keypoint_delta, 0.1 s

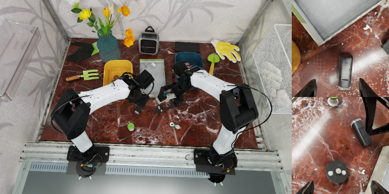R 95 810 380, -59 78 -22, -50 -14 86, 75. L -29 816 395, 11 97 22, 85 2 -53, 55. Camera 891, 1 89 45, 100 -1 0

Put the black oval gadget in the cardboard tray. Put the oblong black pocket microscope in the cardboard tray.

R500500500502501496498500504 L493494478509499487507503501
